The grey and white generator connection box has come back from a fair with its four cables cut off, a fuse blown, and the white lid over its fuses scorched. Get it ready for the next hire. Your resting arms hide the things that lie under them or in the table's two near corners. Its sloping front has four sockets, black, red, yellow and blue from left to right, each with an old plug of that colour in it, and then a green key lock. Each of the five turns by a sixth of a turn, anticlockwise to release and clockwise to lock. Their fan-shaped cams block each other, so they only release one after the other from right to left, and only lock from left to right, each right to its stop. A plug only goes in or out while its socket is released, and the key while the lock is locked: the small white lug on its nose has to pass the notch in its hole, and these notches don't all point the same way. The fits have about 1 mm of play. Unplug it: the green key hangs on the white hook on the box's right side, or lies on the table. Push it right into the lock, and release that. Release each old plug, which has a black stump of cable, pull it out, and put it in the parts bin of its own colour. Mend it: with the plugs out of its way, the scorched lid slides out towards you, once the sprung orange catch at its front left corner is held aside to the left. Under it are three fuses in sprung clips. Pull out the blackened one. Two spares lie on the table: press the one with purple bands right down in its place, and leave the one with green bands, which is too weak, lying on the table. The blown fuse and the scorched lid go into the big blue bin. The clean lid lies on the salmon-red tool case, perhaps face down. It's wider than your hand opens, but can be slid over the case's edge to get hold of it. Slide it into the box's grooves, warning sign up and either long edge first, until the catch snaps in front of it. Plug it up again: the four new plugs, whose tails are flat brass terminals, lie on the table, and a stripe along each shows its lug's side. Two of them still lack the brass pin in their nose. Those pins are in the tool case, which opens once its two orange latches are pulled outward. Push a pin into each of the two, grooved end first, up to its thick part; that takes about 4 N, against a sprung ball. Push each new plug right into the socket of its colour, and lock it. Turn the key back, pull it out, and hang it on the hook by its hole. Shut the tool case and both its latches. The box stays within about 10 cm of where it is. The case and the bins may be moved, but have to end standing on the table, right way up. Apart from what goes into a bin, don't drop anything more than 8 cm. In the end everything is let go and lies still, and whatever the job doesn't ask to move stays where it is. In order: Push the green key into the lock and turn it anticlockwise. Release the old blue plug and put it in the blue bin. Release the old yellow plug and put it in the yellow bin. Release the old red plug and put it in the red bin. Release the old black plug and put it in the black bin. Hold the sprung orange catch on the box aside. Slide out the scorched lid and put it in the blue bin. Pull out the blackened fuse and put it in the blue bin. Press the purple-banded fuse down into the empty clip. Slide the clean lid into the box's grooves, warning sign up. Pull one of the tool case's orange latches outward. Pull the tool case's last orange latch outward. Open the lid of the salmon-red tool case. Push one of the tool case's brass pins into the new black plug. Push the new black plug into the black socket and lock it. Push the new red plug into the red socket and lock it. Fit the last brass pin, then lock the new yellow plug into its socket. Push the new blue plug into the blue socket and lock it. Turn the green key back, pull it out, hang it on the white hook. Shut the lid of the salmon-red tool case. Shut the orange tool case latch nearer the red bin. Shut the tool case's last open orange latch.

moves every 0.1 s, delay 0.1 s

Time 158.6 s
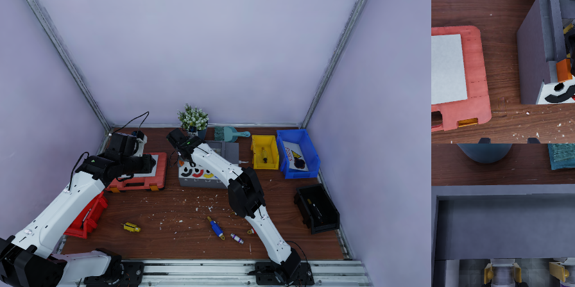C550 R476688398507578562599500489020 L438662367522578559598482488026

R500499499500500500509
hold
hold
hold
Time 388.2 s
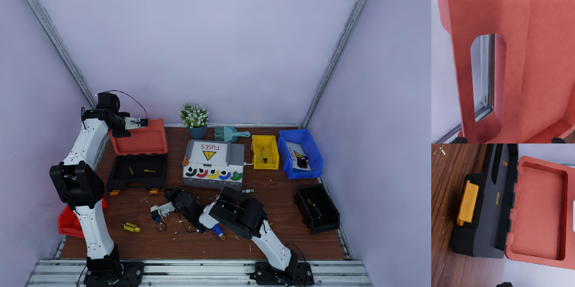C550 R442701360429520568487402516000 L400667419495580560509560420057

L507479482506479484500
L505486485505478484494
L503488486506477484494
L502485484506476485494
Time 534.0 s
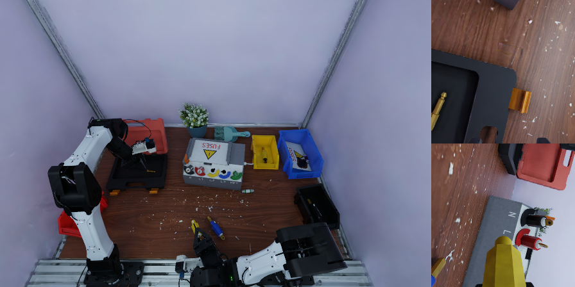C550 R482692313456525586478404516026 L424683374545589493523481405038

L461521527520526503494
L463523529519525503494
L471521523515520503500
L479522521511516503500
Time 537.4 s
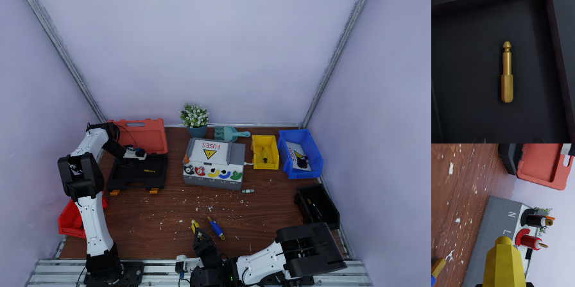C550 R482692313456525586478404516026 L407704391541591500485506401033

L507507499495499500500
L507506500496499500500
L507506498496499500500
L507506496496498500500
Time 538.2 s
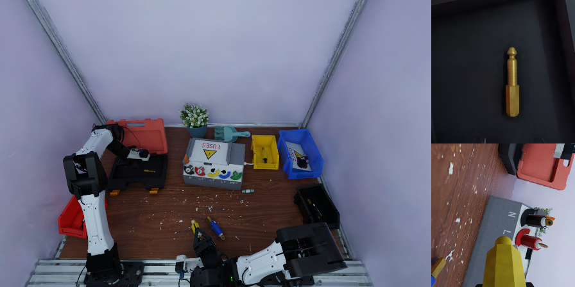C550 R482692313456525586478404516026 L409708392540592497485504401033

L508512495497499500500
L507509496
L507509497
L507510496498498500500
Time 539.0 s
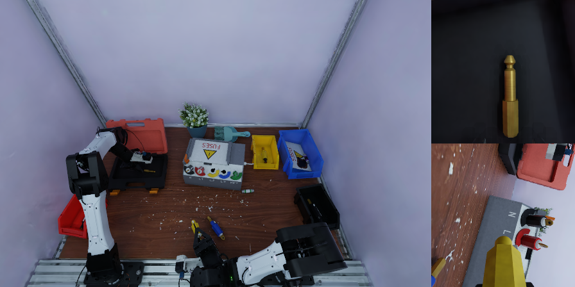C550 R482692313456525586478404516026 L411712391540592497485503401033

L509512495
L509511495497499499500
L508508496
L506505497
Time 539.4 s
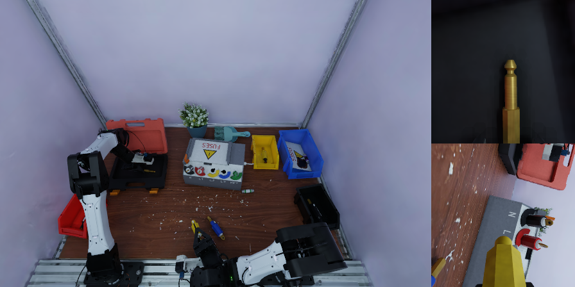C550 R482692313456525586478404516026 L412715391540592497484503401033

L505504496498498499492
L505503495497498499492
L505503495497498499495
L505501496
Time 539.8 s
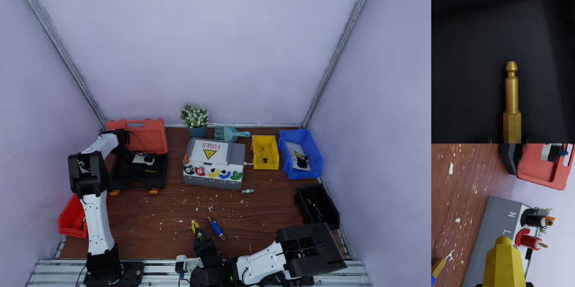C550 R482692313456525586478404516026 L412715391540592497485503401025

L504501497
L503500498
L502499499500500499475
L502499499500500499475
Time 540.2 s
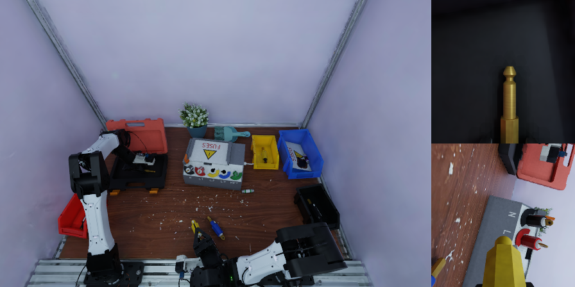C550 R482692313456525586478404516026 L413716391540592496486502401018

L501499498500500500490
L501499498499500500491
L501499498500500500491
L501499498
L501499498
hold
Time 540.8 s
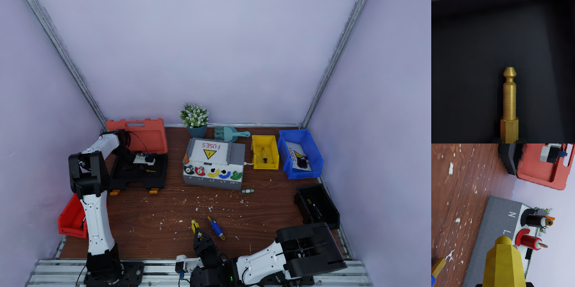C550 R482692313456525586478404516026 L413716391540591496486502401010

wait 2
R500499501497501503490 L494486499
R499497502493501506490 L487472500
R499496503490502509490 L481459500
R498497501491501507490 L483463504
R496497499489501508490 L496466500503503498491
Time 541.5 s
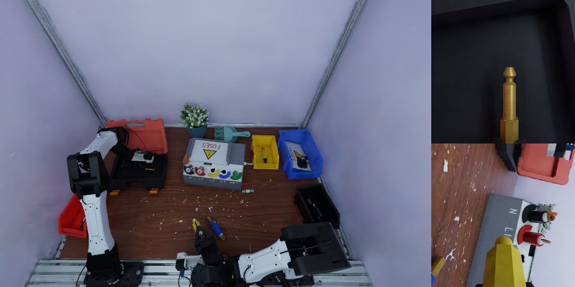C550 R484691314457526586483404520026 L412710391541591496487501401010

R494496499487501510490 L513469494503505495491
R494495500487501511490 L520466496505506493491
R495494500486501511490 L531464497509507491491
R496496499486501511490 L539463495512507489491
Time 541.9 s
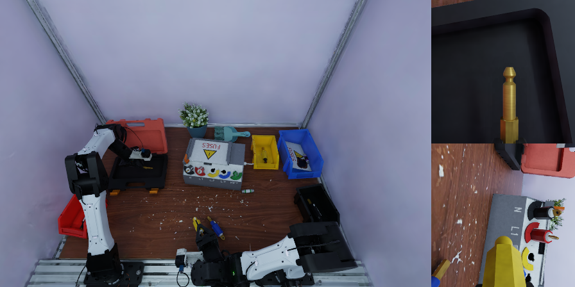C550 R484690315456530585492405529026 L413706389543590493485500401010

R496495499485501511490 L544464493514508488491
R496494499485502511490 L545467494515508487491
R497494499484502511490 L543469496516508486491
R497494498484502511490 L542472495516507486491
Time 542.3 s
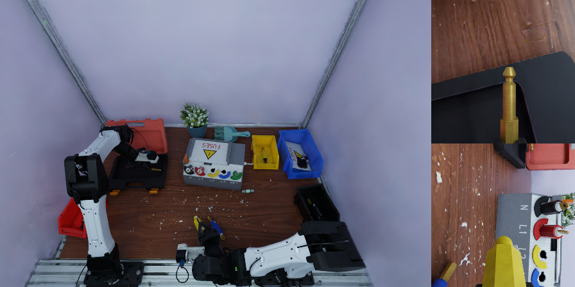C550 R485688316456535583503408540026 L427701383552585493478505403010

R499495498484503511490 L540473492516508485491
R499495497485503511490 L541473490516508484490
R499495497485503510490 L540473490516508484490
R500495497484503510490 L541475490516508483490
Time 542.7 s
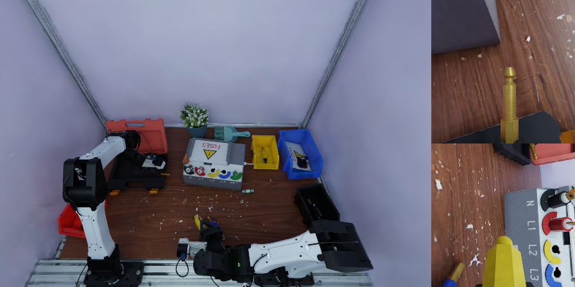C550 R486687317455540580515415551026 L439698375561579493472513405011

R500494498484504511490 L541477489516509483490
R501494497484504511490 L541479489516509482490
R502494497484504511490 L541481489515509482490
R502494496484504510490 L542482490515509482490
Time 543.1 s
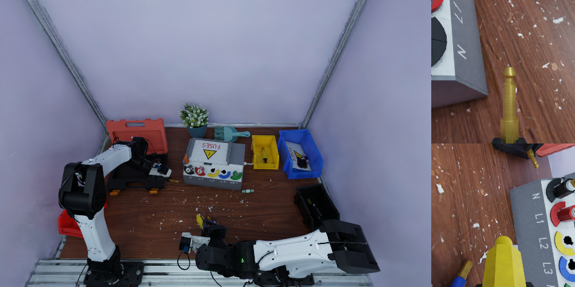C550 R488685317455545577526424559026 L451698366570570491466522408011

R502493496484505510490 L542482490515509481490
R503493495484505510490 L541483488515509481490
R504493496484505510490 L540484487514509480490
R505494496484505510490 L539485488513508480490
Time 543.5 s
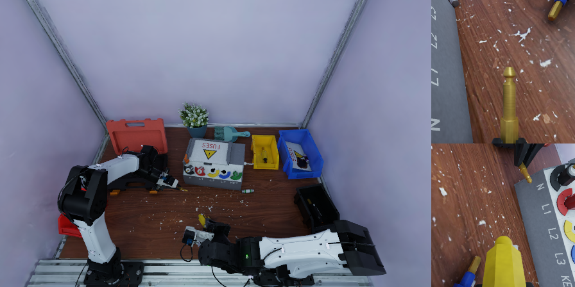C550 R490684317455550574537435566026 L463700356578561486460531413010

R502495496488503507490 L536484485512508480490
R498497495492501504490 L532483482512509480490
R496498495494500502490 L528481482511509480490
R495497496496500502490 L521478491511506483490
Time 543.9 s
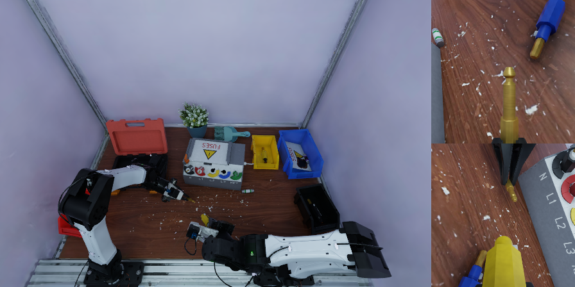C550 R493683317455554572543443570026 L472702346584550479457538418010

R494495496497500502490 L517478493510505485490
R494495496497499502490 L514478494509505486490
R495497497 L513479493508505487490
R497500498 L512481494507505488490
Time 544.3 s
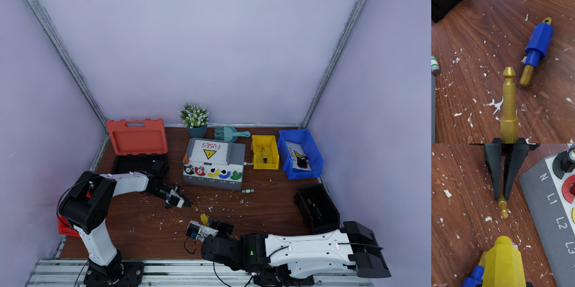C550 R492682317455554571545445571026 L476702339587543476456544422010

R499502498 L510481496507504489490
L509481498507503489490
L508481499507503490490
L508481499506503490490
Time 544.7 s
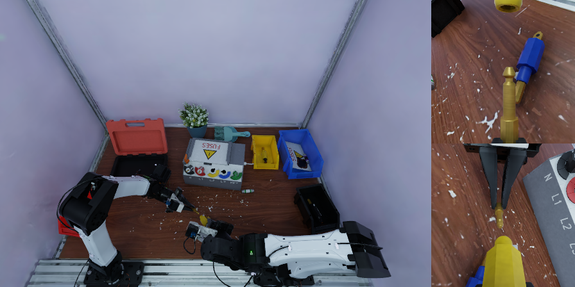C550 R491682316454556569544446572026 L478702335588539472455547424010

L508481500506503491490
L508482500506502491490
L506482502506502492490
L505482505506501493490
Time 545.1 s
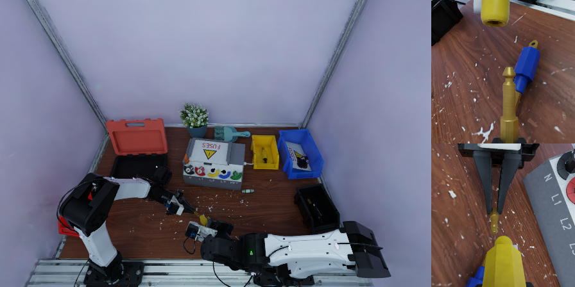C550 R491682316454556569544446572026 L479702333588536470455548425010

L505482508506501493490
L504482508506501493490
L504482508506501494490
L504483508506501494490
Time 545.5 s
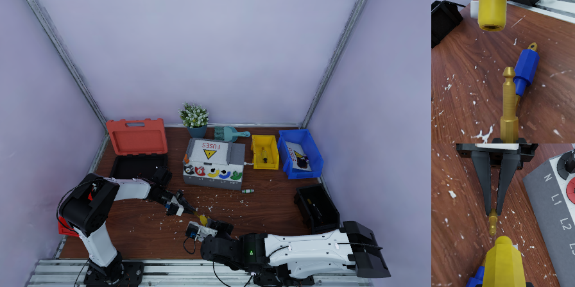C550 R491682316454556569544446572026 L479702332589535470455549425010

L504484508506500494490
L503487507505500495490
L502492505503500497490
L501497503
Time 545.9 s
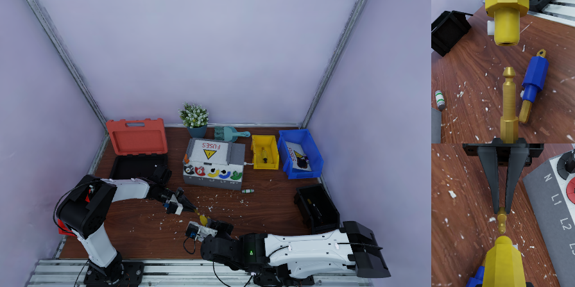C550 R491682316454556569544446572026 L480698333590532471457554427010

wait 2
L500502500
L500502500
L500502500
L500502500
L500502500
L500502500
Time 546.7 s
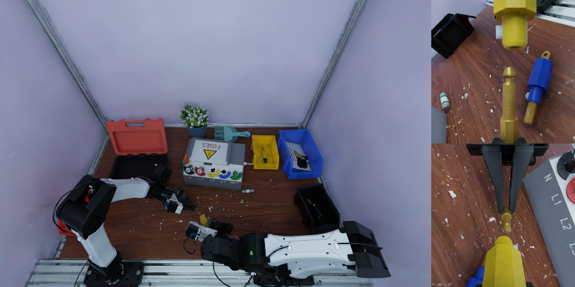C550 R491682316454556569544446572026 L480697334590531471458555428010

L499502500
L499502500
L500502500
L500502499
L500502500
L499502500
L499502500
L500501497501499502490
L501500495501499503490
L502499493502498503490
L501497491503497504490
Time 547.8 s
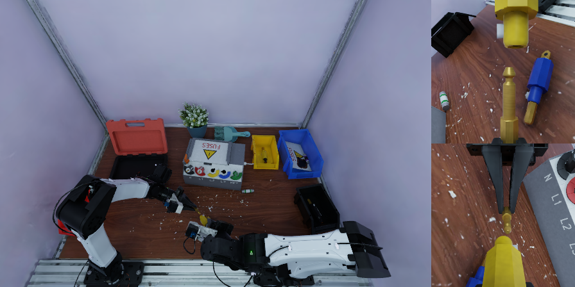C550 R491682316454556569544446572026 L480697334590532471458554427010

L501497493503497503490
L500498498503498503490
L500500500502498502490
L500500499
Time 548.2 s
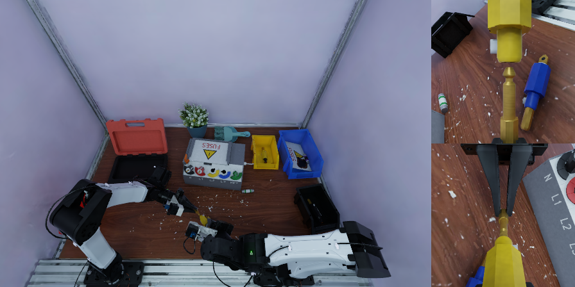C550 R491682316454555569544446572026 L481696332590533473458554428010

L501499498
L501498497
L500498497
L500499497
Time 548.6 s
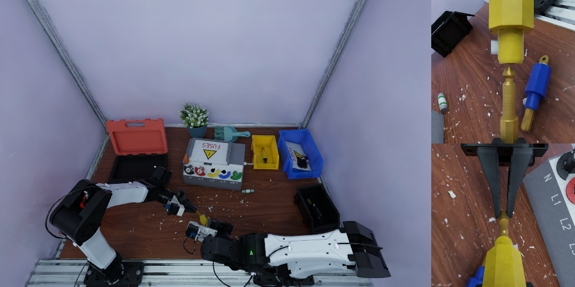C550 R491682316454555570544446572026 L481696332590534473458554427010

L499500498
L499500498
hold
hold
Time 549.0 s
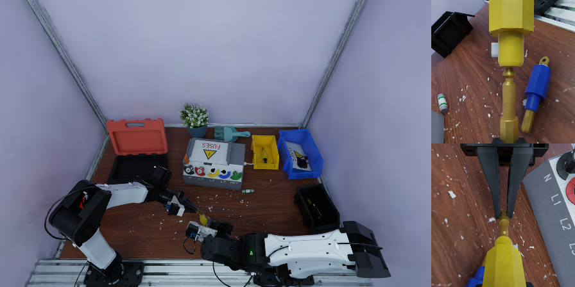C550 R491682316454555570544446572026 L481696331590534473458554427010

hold
hold
hold
hold
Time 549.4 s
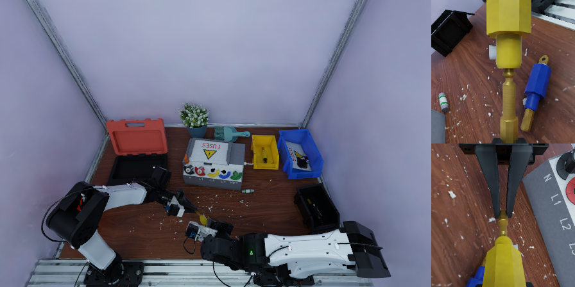C550 R491682316454555570544446572026 L481696331590535474458555428010

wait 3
L500500500
L499501501
L500500500
L501500498500501499490
L501499498
hold
hold
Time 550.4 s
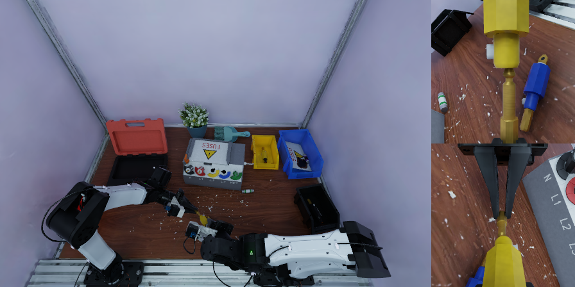C550 R491682316454555570544446572026 L481696331590535474458555428010

hold
L499500501
L498501503
L499500501
L501499499
L502499498
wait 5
L502498497
L503496496
L504495495
L503495494
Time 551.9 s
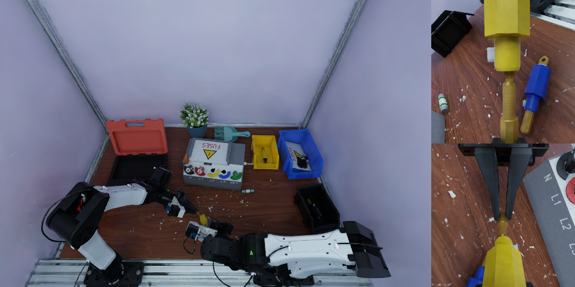C550 R491682316454555570544446572026 L482695331590535474458555428010

L504495493
L504495493
L504495494
L503496494
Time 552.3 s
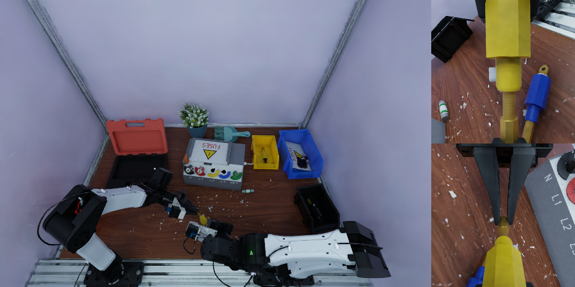C550 R491682316454556569544446572026 L483693328590534473458556428010

L503496495
L503497496
L502499498
hold
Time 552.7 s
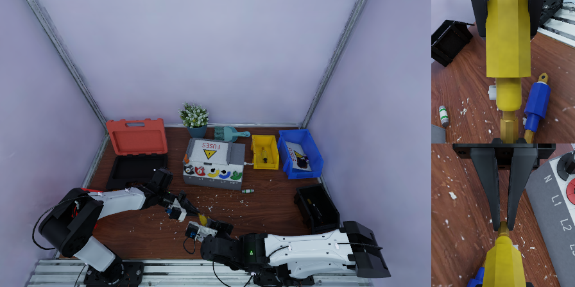C550 R491682316454555569544446572026 L484692327590534473458555428010

hold
hold
hold
R501502501 L502498497500501500490
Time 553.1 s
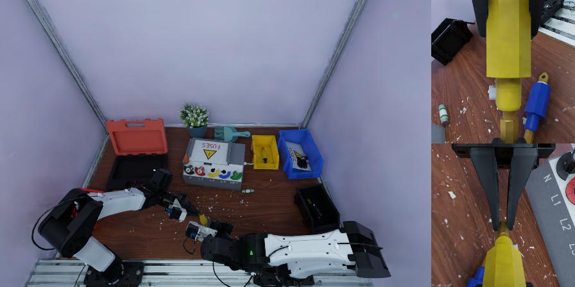C550 R491682316454555570544446572026 L484692327590534474458555428010

R501504502500501499490 L502496495500502499490
R501505502 L503494493500503498490
R501505502 L503492492499504497490
R501505502 L503491490499504496490
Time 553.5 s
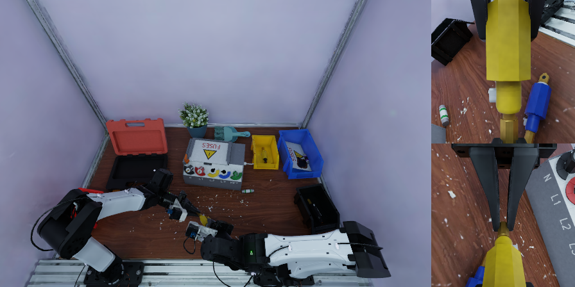C550 R491682316454555570544446572026 L485692326590535474458556428010

R501505502 L503491490498504496490
R501505502 L503490489498505495490
R502505502 L504488488498506494490
R502505502 L504486486498507494490
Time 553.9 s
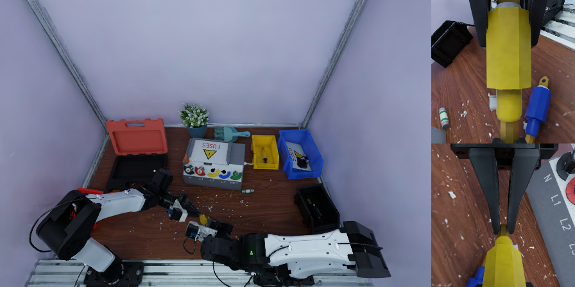C550 R491682316454555570544446572026 L485691326590534473458555428010

R502505502 L504487486498507494490
R502505502 L504487486498507494490
R501505501 L504487486498507494490
R501505501 L504487486498507494490
R501505502 L504487486498507494490
R502505502 L504487486498507494490
R502505501 L504487486498507494490
R501505501 L504487486498507494490
R500502500 L502494494499503497490
R499500499500500500490 L499502501500500500490
L500502500500500500522
L500501500500500500522
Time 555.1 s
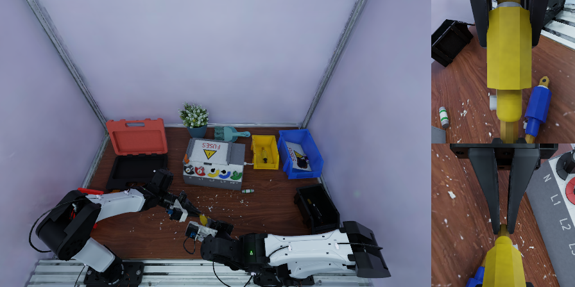C550 R491682316454555570544446572026 L485691326590534474458555428012

L500501500500500500518
L499501502
L499501502
L499501502
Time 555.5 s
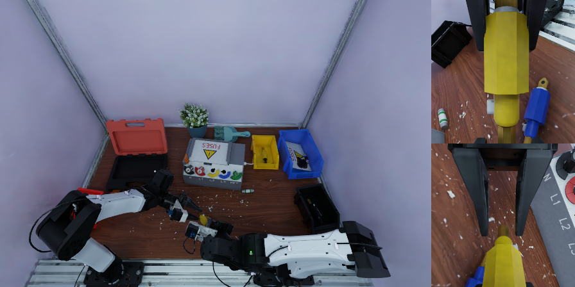C550 R491682316455555570544446571026 L485691325590534473458555428031

L499501502
L499501502
hold
L489497504
L479494506
L471489508
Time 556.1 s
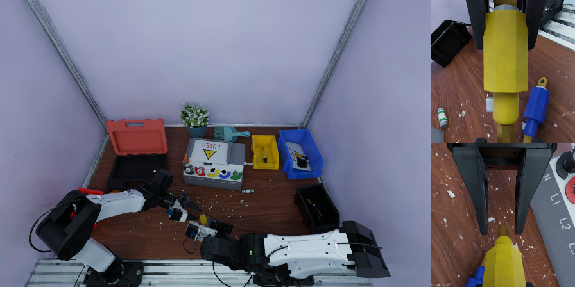C550 R491682316455555570544446571026 L484692326590535474458554427031

L469483507
R498494514498507499490 L479485501501503498500
R495489528497513497490 L488490494500504499500
R495488529496514497490 L496494491499504499500
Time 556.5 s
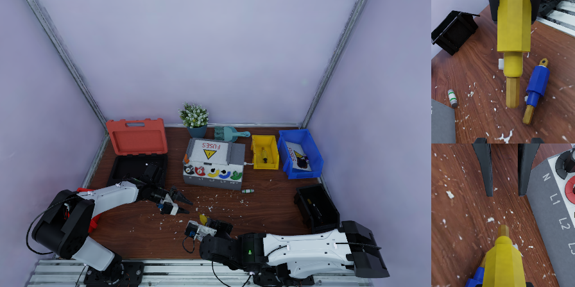C550 R491682318457556571546446570026 L476689330590536477459555427031

R497490532495515497490 L499493494499503498500
R502495533494516495490 L500491497500502498500
R503498530494514494490 L501491499501502498500
R504500531493514495490 L501492500
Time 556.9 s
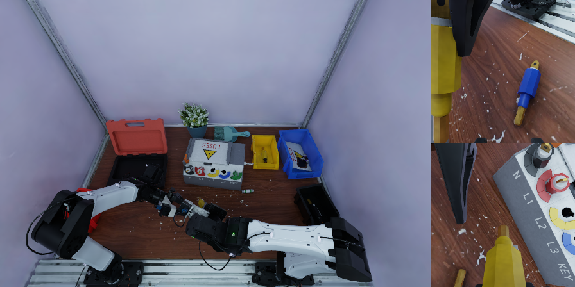C550 R489677331472559576558447562026 L475689329590536474458554427031

R506501532493515495490 L501495500
R506501529493514495490
R507503530493514495490
R510504529492514495490
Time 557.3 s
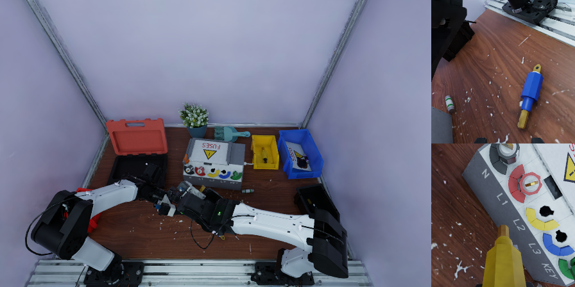C550 R489675342486562577567448554026 L475688329590535474458555428031

R511505530492514495490
R509506518493509496490
R509508511494507496490
R510508509494506496490
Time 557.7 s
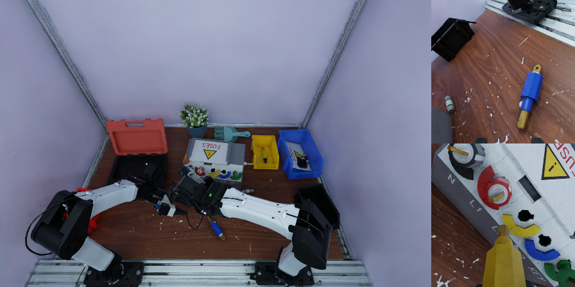C550 R491675352499565576573449545026 L475688329590535474458555428031

R509507512494506497490
R509506512494506497490
R508506508495505497490
R506506506495504498490
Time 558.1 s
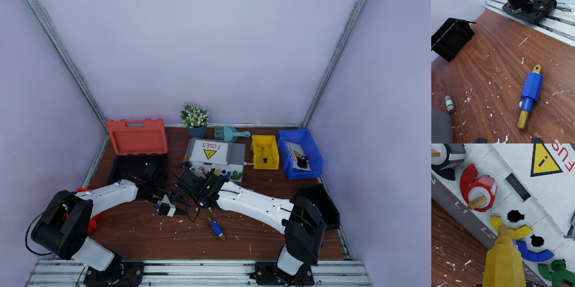C550 R493675357505567574575449541026 L475688329590535474458555428031

R506507505495503498490
R507507505495503497490
R506506505495503497490
R505506503495502498490
